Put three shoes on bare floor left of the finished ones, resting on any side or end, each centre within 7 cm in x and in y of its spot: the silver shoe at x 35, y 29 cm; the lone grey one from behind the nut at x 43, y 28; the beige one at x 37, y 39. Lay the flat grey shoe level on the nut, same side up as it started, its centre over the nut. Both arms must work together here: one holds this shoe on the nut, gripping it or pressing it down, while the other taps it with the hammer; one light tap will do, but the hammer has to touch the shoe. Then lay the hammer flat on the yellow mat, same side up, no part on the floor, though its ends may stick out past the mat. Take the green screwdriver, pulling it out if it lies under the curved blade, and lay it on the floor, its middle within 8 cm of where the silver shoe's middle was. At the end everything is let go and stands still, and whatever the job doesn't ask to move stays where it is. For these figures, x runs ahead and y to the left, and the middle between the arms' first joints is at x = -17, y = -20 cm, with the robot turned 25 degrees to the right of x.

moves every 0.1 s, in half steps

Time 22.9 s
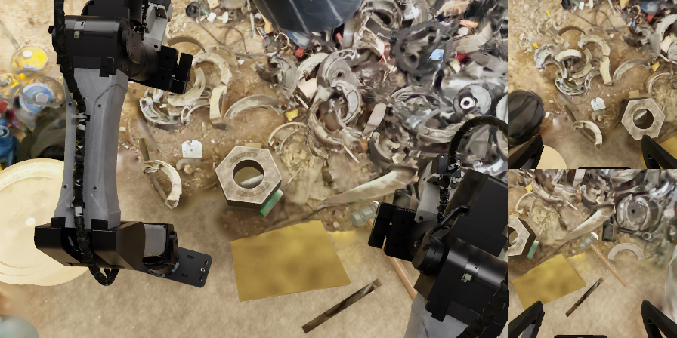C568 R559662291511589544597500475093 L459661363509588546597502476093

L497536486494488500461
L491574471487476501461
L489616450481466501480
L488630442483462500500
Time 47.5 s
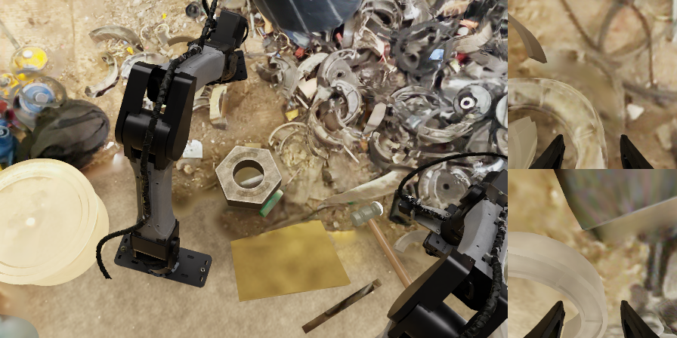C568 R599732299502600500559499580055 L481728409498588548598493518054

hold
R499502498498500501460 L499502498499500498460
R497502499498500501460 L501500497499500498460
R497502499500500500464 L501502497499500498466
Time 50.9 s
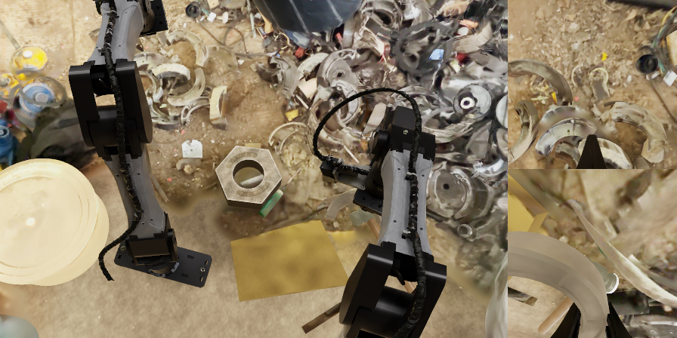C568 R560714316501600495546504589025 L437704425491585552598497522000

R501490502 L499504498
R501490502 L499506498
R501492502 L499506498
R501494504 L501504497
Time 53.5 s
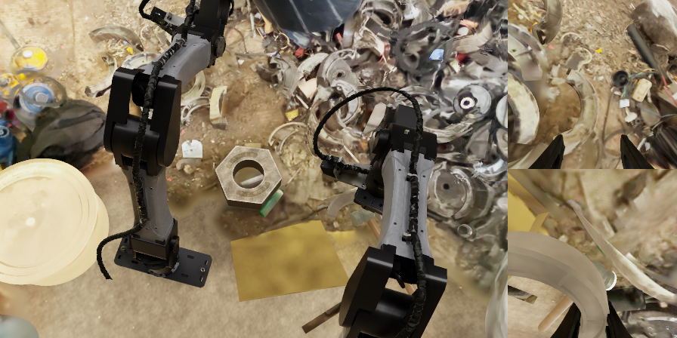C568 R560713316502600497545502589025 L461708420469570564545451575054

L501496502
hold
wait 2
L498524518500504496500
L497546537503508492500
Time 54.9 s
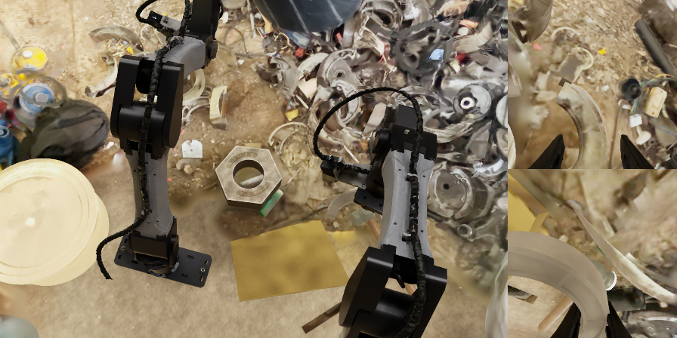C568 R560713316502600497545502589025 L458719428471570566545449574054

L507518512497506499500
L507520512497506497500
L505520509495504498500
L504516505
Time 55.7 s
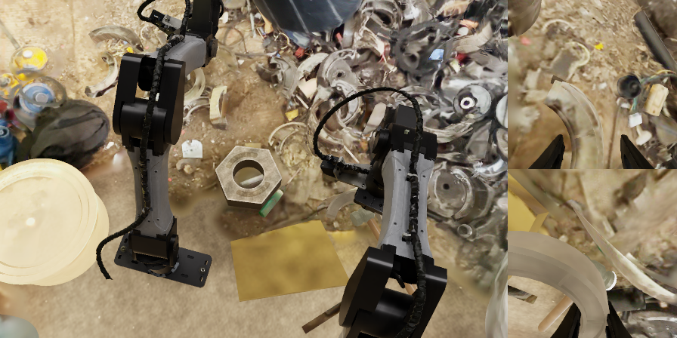C568 R560713316502600497545502589025 L459721430474571566546449573054

L499504496
L499502496
hold
hold
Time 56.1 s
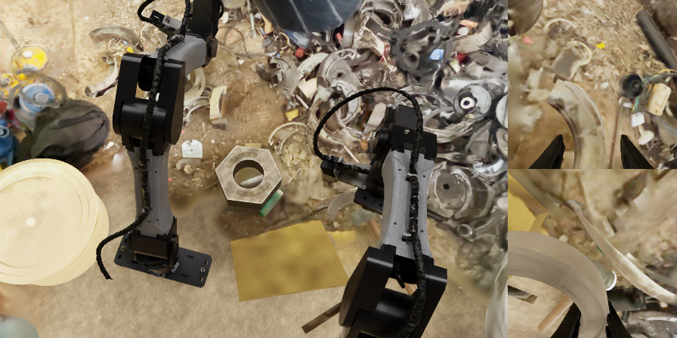C568 R560713316502600497545502589025 L459721429474571565546450573054

hold
hold
R479504508 L498500501502500499460
R457508517503496501490 L498500501502500499460
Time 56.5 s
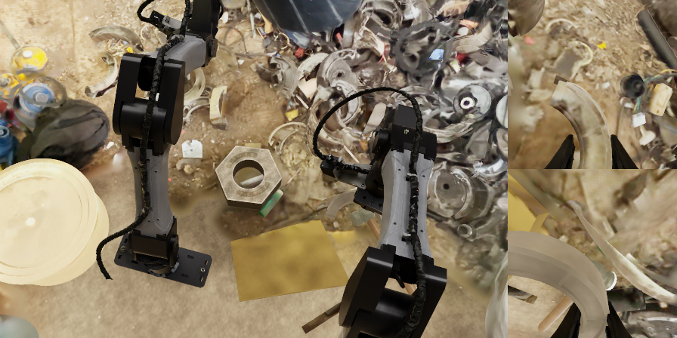C568 R559713317502600497545502589025 L458721429474571565546450574032

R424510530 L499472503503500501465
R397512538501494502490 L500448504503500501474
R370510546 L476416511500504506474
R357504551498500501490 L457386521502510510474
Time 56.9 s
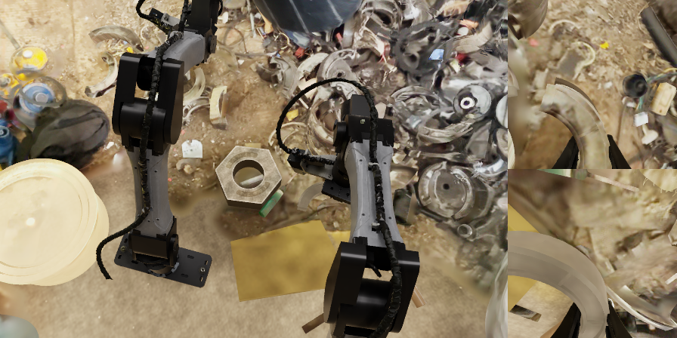C568 R543714324503600498539501592025 L457720429473574562547454575028

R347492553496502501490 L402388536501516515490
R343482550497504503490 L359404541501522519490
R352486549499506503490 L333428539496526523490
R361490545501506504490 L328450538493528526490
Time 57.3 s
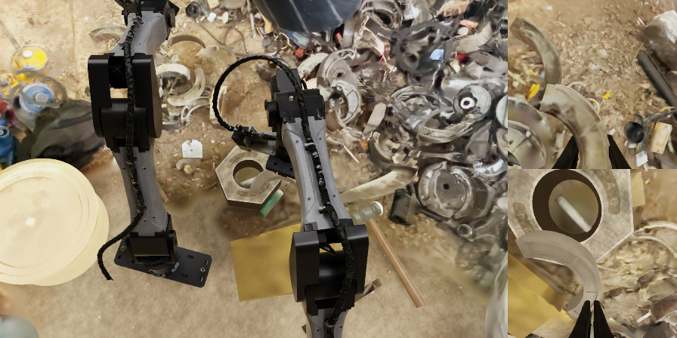C568 R516709336501600503534496594003 L432709435471574561554460574028

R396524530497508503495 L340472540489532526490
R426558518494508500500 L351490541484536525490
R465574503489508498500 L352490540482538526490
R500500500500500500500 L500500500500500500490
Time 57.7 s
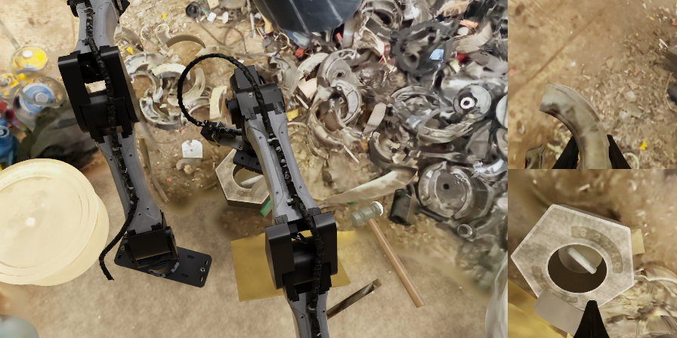C568 R503714339501600502534498594000 L404711440469576557564473572028

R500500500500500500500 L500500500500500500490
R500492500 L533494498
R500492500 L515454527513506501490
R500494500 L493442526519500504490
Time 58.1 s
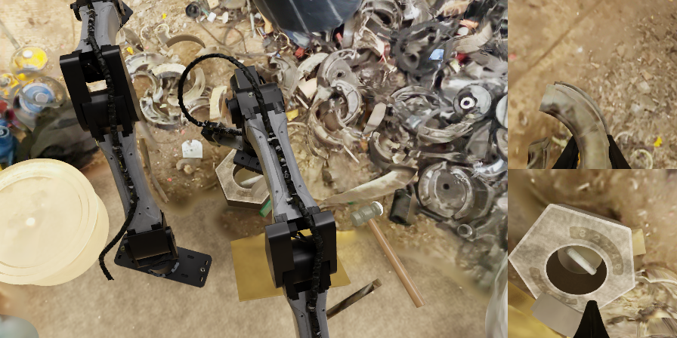C568 R503714339501600501534498594000 L408717437471580552564476573028

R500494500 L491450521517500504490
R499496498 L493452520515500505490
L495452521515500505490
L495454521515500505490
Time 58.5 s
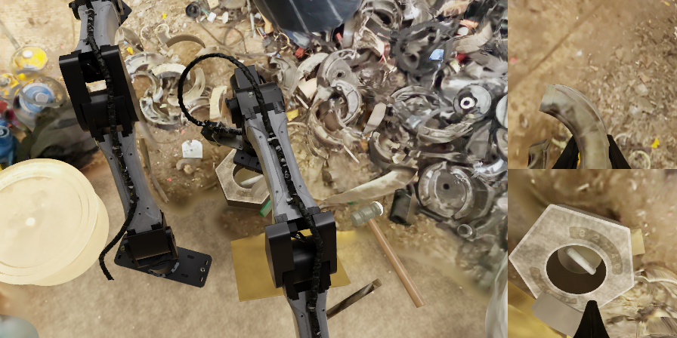C568 R503714339501600502534498594000 L407715438470579553563475573028

L496460517512500504490
L497470510510500503490
L500476504507500502490
R500496500 L501480502
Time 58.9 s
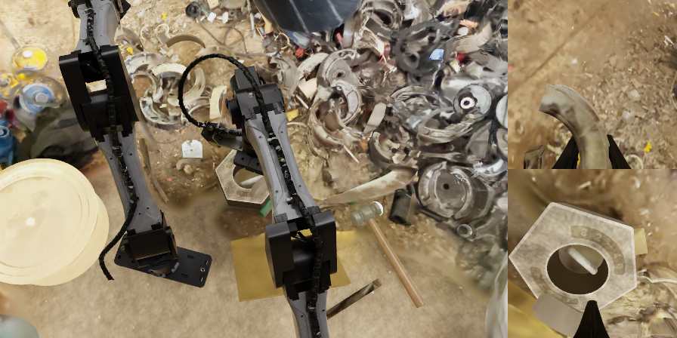C568 R504714339501600501534499594000 L407713440470577556564473572028

R499494503 L500484500
R500494504 L501486497
R499496503 L501490497
L501496497
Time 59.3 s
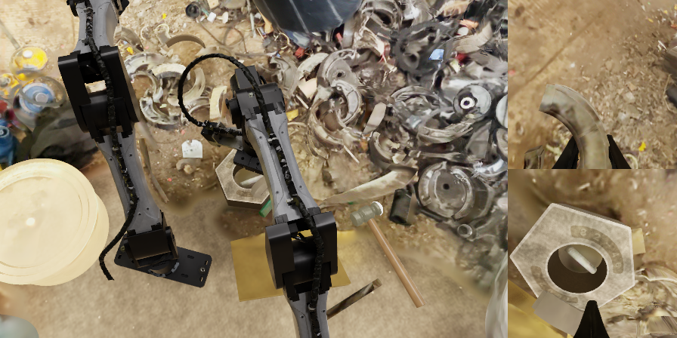C568 R503714339501600502534498594000 L406710440469576558564471571028

L500506496
L500512496
L500512496
L500512496
L501512497
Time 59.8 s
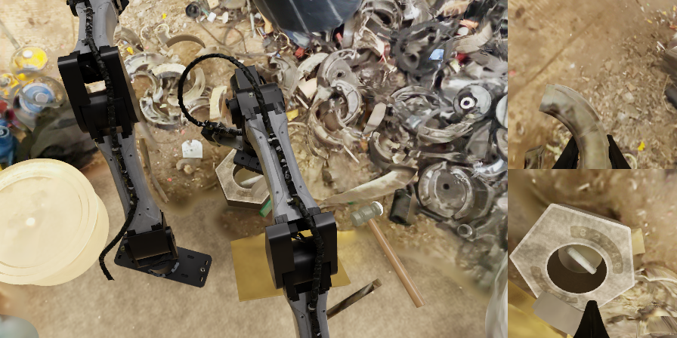C568 R503714339501600502534498594000 L407710440469576558564471571028

L501510497
L500506500
L500506500
R500480500504500500500 L477510500491508505490
R500460500510500503500 L452516504485516512490
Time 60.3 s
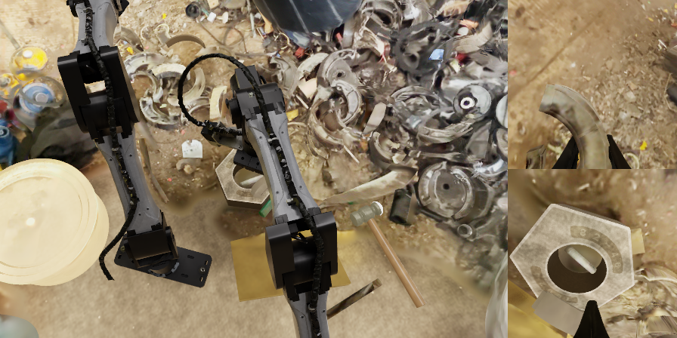C568 R503713339500600503534497594000 L406709440469576557565473571028

R509434496517502504540 L412514517483522517490
R519418493522506507540 L383522530483524522490
R544434476530508510540 L370552531484526525490
R571454466535510512516 L375580525486528529490
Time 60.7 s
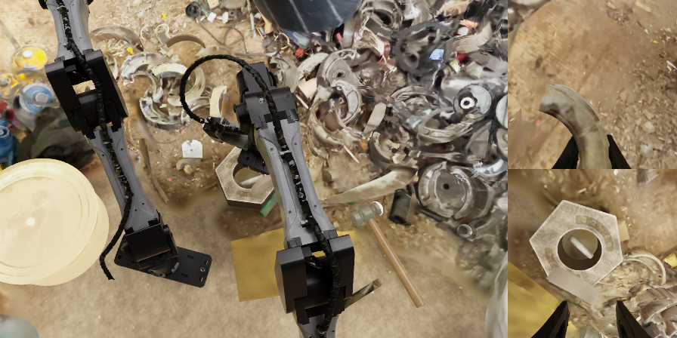C568 R507702334497599513537489592050 L385706445464572560574482566028

R582480458537510513508 L420612514478528526490
R575484473543508516500 L456624513476528520490
R557496480540506515500 L489606515482522514490
R546504480535504512500 L507582519490518506490
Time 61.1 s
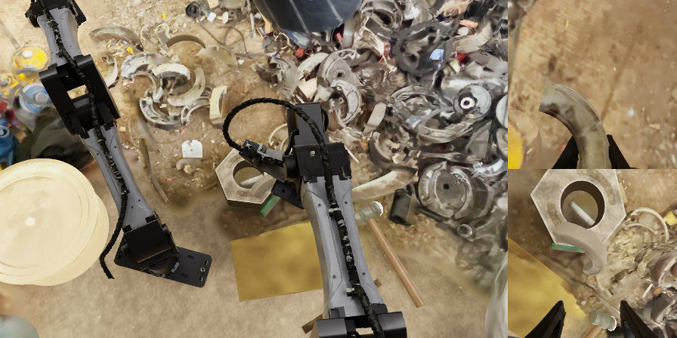C568 R521699322493596528545478586054 L375723444463576554580497560028

R525506497525502510500 L509554518496512501490
R507504512517498506500 L509548518498508501490
R497502525512496504500 L510556515495506498490
R495508519505496502500 L509564512494504496490
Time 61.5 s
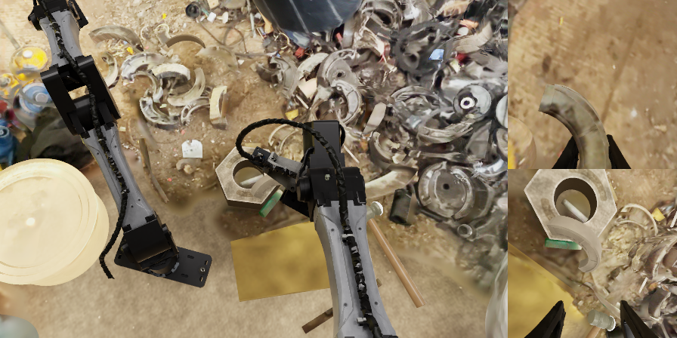C568 R524699321491593536547472584054 L374726445463575554582498558028

R496510512 L511556511494504496514
R497510510 L512544508494504496512
R498510507 L512532508497504497511
R498512505 L513540506494502496500
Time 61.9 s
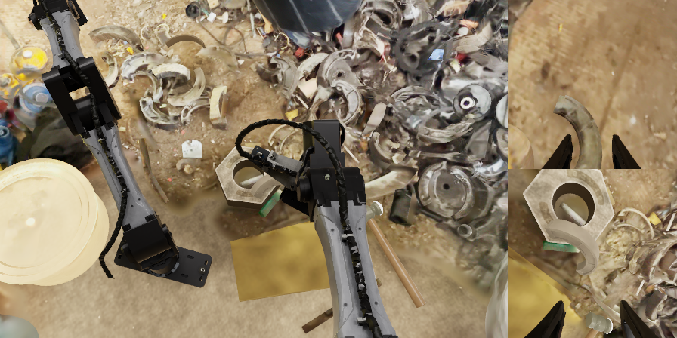C568 R523698322490592538546470584054 L374724447462573556582498557039

R499512503 L518558495489502494500
R501512502 L519560493489502494500
R500510500 L519560493489502494500
R500504500 L517552494489502494500
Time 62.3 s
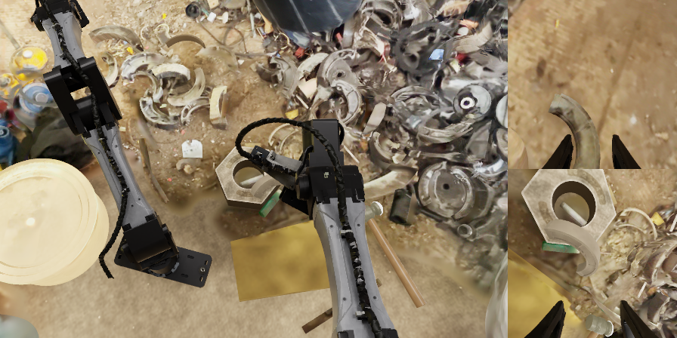C568 R523700323490592537546471584054 L374727447463574555582498557039

L512542493492502495500
L508526493494502496500
L509520495496502495500
L509520495496502495500
L509520495496502495500
L509520495496502495500
R501510513519498510500 L511498489496502495500
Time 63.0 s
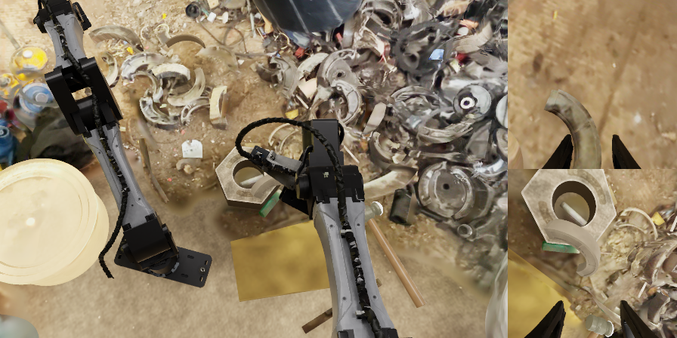C568 R523700323489592537546471584054 L375730446463575554582499557039

R497520527537496522500 L511476483496502495500
R503530525546496530500 L521438471493504492500
R505514535557496531500 L527398459493506492500
R498502546561496530500 L555374427487510488500
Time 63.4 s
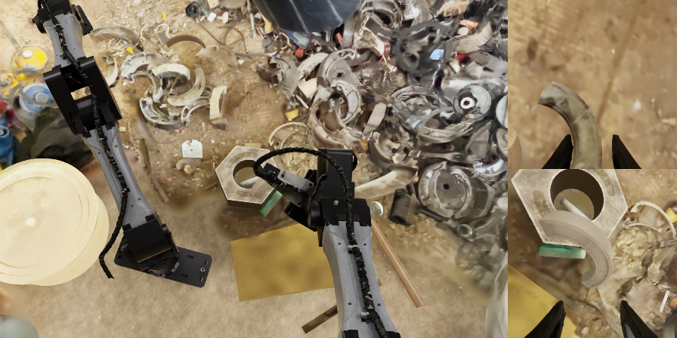C568 R525713321478586546551469580054 L378730442468580550583499555039

R493502550560496528500 L576356402485512489500
R487506554549496522500 L592350383486514491500
R486508557538498515500 L600352382491518493500
R484510558525500510500 L596364383493518494500
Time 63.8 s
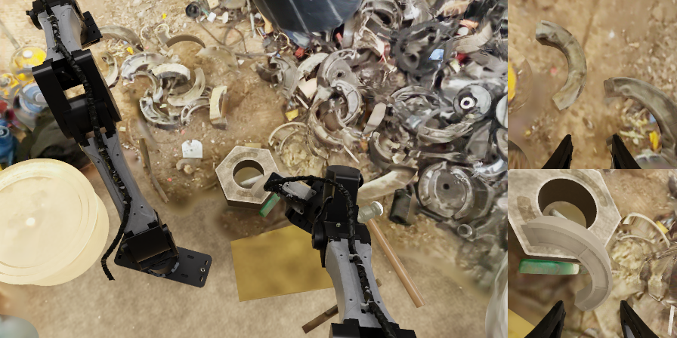C568 R524720326470574560553461575054 L395719422482590540587496549039

R483518551516500507500 L588376384494518496500
R485516538508502505500 L566386404497516497500
R482510531506500504500 L551394420497516499500
R486496525508500503500 L524412456503510503500
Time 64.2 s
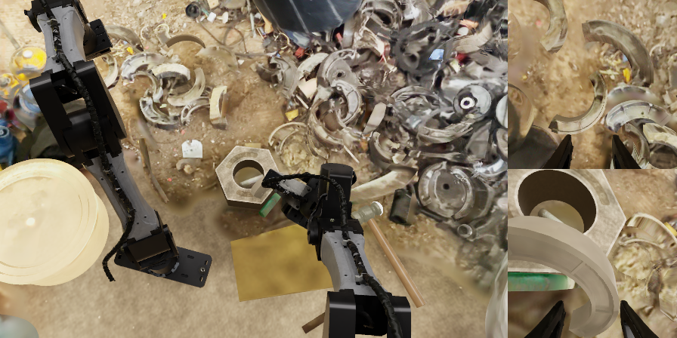C568 R522726329469574560554462575054 L407709407491594534591493541039

R492486523510502503500 L508432476505506507500
R495480521510502503500 L496444489507502508500
R496482517507502502500 L492446495508502510500
R495484515507502502500 L489444500511500511500
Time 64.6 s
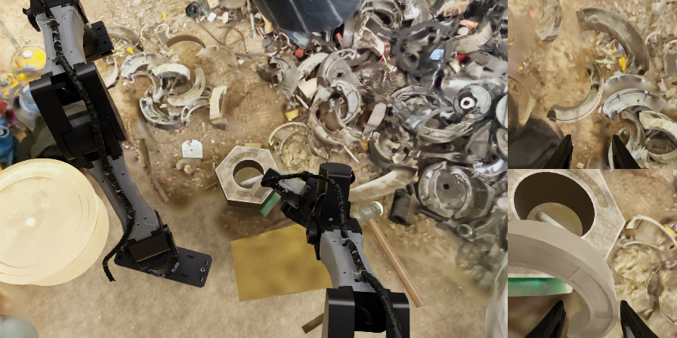C568 R522726330469573561554461574054 L409709405494595532592493539039

R495484515507502502500 L487442501513500512500
R497484514 L486444503513498512500
R500488511 L486452503511498511500
R503490507 L489474504507498506500
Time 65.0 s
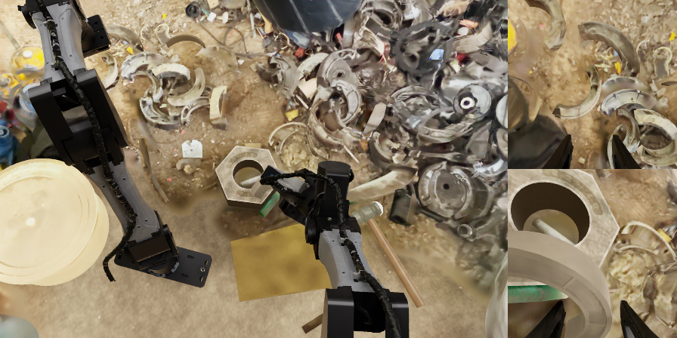C568 R521724332468571563555460573054 L409702405491593537592493539039

R501494504 L491496505
L491502505
L493500505
L494502507
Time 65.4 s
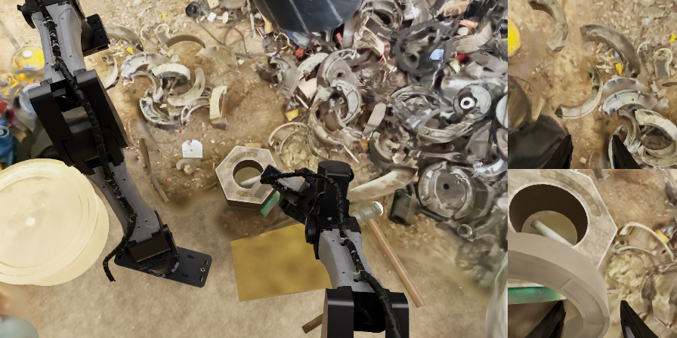C568 R521724332468571563555460573054 L409701405490592537592494539039

L496502506
L498502505
L499506503
L498508501
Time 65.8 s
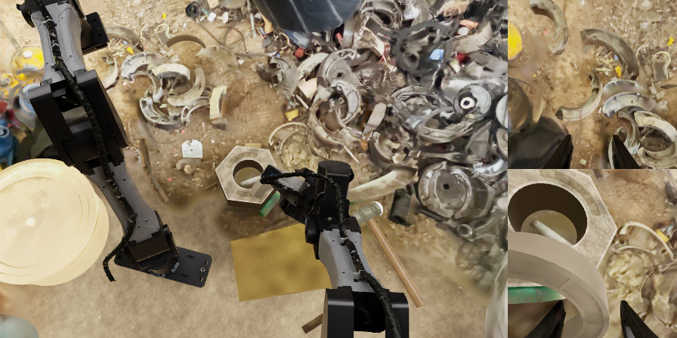C568 R521724332469571563555460573054 L408700406490592538592494539039

L500508500
L500508500
L500508500
L500506500
hold
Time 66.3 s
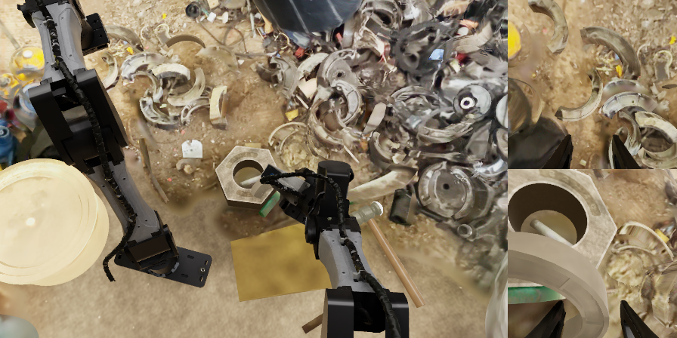C568 R521724332469571563555459573054 L408701406490592538592494539039

hold
hold
R500498500500498500460
R500498500500498500460
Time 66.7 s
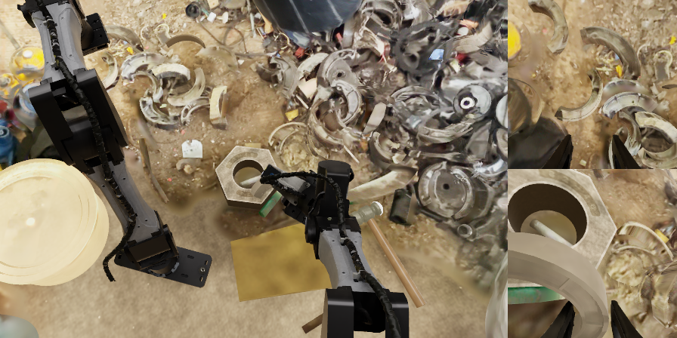C568 R521724332469571563555459573030 L408701406490592538592494539039

R500500500500498500464
R500498500500498500476
R500500500500498500476
R500498500500500500476
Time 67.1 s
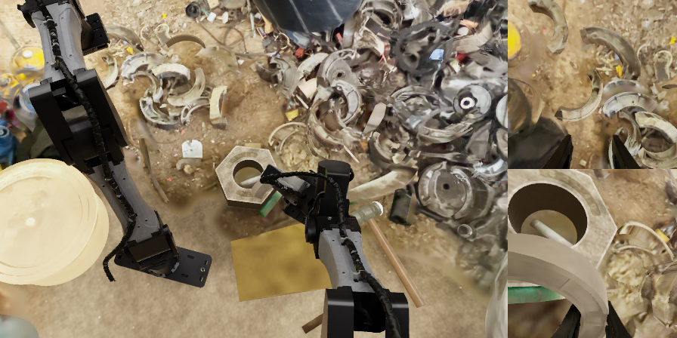C568 R521724332469571563555460573025 L408701406490592538592494539039

R502478495
R506458489499498503490
R499438485490500497490
R489422489484500491490
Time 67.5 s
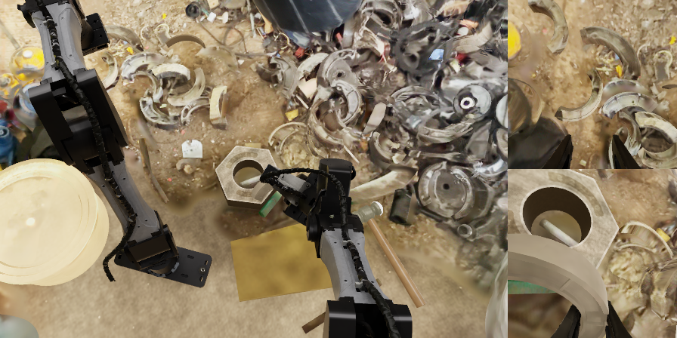C568 R521719330469574560554462575025 L408701406490592538592494539039

R471436498461498477490
R457464493439494464490
R447498486420490454490
R454536469403492449490
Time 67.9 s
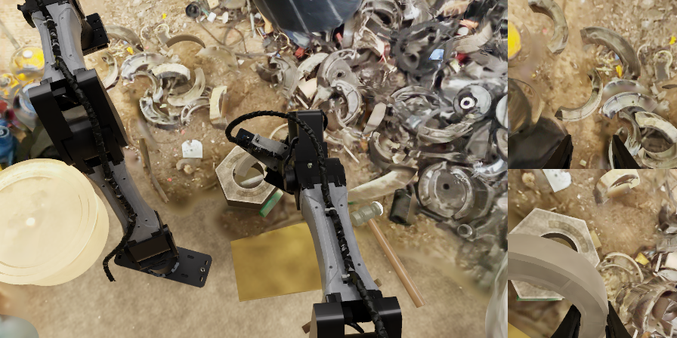C568 R511705339478587544544468584025 L408701406490592538592494539039

R469558458398494447490
R478552459403494448490
R488558464426496458490
R496564467444498466490
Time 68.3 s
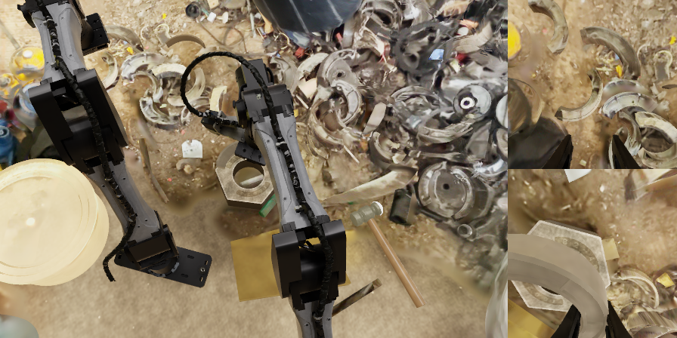C568 R502710344495599513534489594025 L408701406490592538592494539039

R511568455456502476490
R513562463468502483490
R517554466474504489490
R513548473479504491490
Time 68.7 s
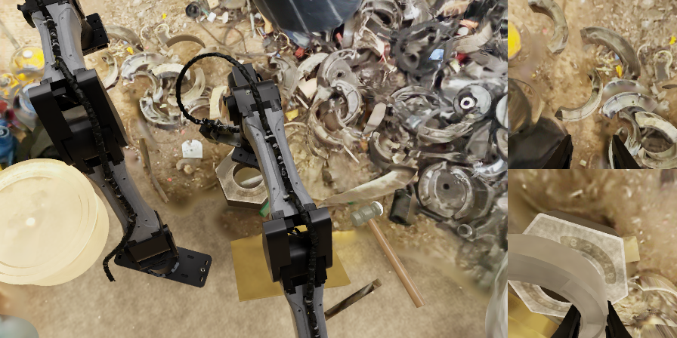C568 R502716342501600502533498594025 L408701406490592538592494539039

R511540479484504491532
R511536479484502491532
R511530479486502492527
R511530479486502492500
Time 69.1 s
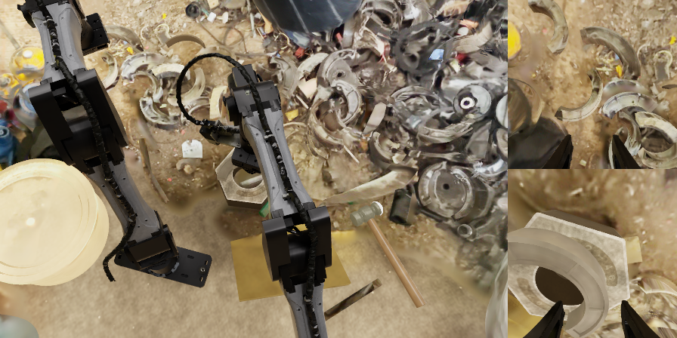C568 R503717342501600501533498594055 L408701406490592538592494539039

R511530479486502492500
R511530479486502492500
R509530479484502493500
R507528480487502494500
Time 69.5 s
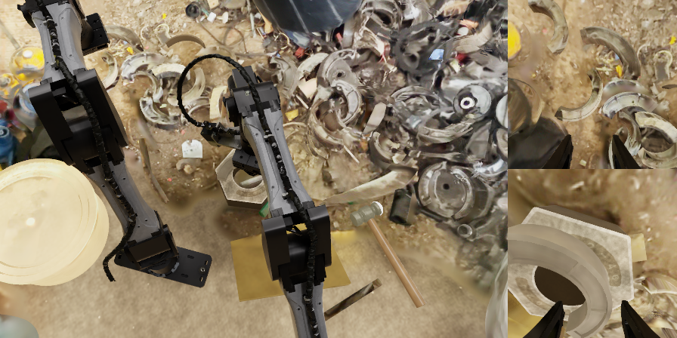C568 R503719340504600498534500594055 L408701406490592538592494539039

R505520485490502497500
R502506493
R500496500
R498496501
R498496501
R499496503
R499496503
R498496501
R499496503
R499496503
R499496503
R498496501
R499496503
R499496503
R499496503
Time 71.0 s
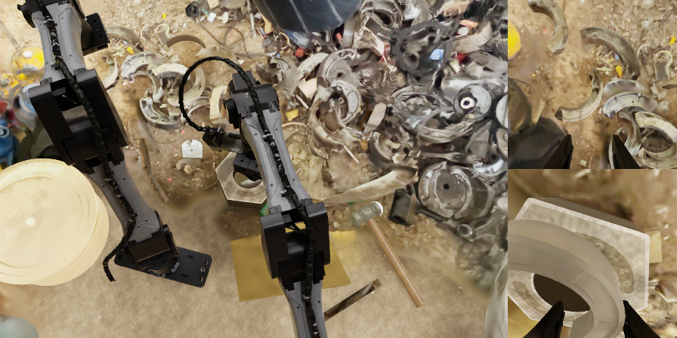C568 R504721339505600495534503594055 L408701406490592538592494539039

hold
hold
hold
hold
R501478504504500500500 L527504477493506494461
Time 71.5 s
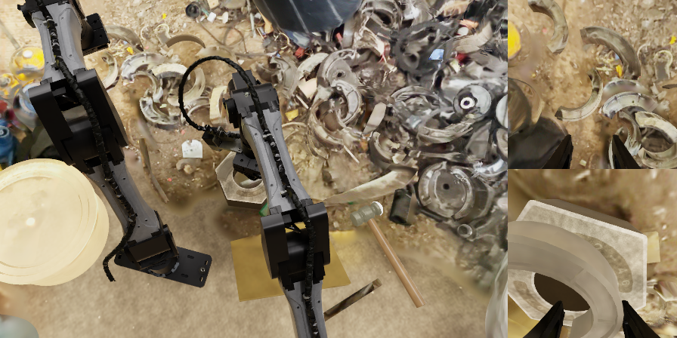C568 R504720339504600495534503594055 L408702406490592537592494539028

R503456507511500502500 L555506453486512486461
R517430506516504502500 L584504423482516481484
R531408503519508504500 L611488404484522480500
R570414477513522501500 L633476391488524479500
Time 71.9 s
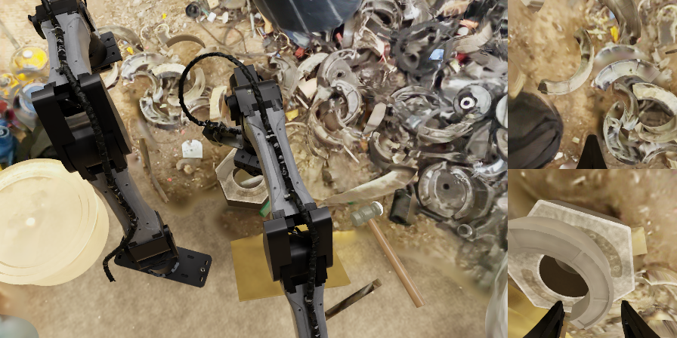C568 R505714340503600500536499593055 L419707394499596527593491535000

R610438451502534499500 L640474386489524478500
R638476425497542499500 L641480381489522476500
R646502422502544499500 L641488377486520475500
R644514417506544500491 L639490378485518473500
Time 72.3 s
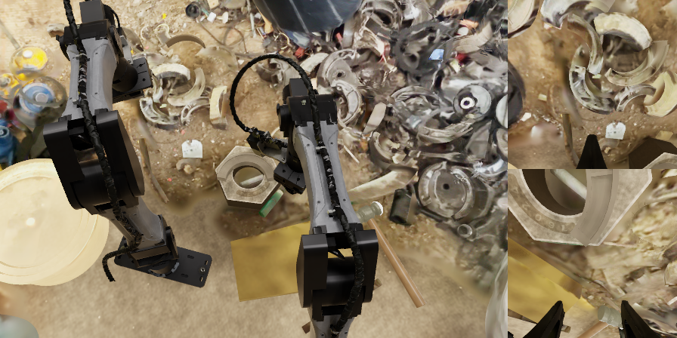C568 R527711325503600492555504583054 L441706375511597520596484523000

R640512424515542499491 L640488375485516473500
R640510429519542499494 L639488378487516471500
R642512428516542498500 L639490376487514471500
R640514429515540499500 L634496380486514469500
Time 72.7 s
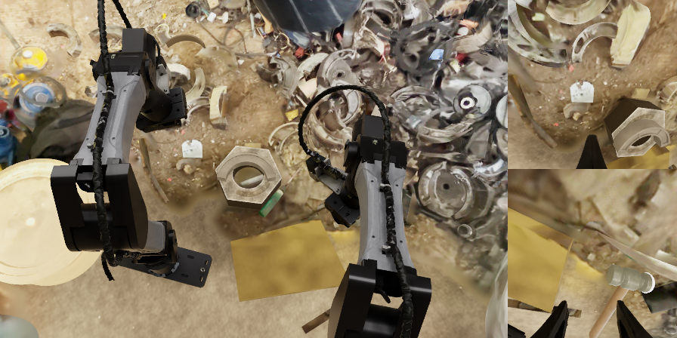C568 R551713308502600494575503566047 L463706357524596513596475513000

R638516430514536497500 L630502381484512470500
R617516436510534498500 L610510395482510470500
R599512445510534498500 L589514410481508473500
R558504471510520498500 L554506445486502480500
